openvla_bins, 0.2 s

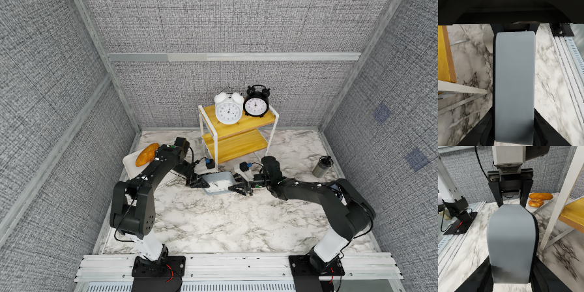R 51 162 827, -97 14 21, 6 -68 73, 45. L -49 152 828, 71 50 50, -2 72 -70, 46. Camera 880, 0 -64 -77

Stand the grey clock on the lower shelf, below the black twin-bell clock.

128 128 128 128 128 128 0 128 128 128 128 128 128 199
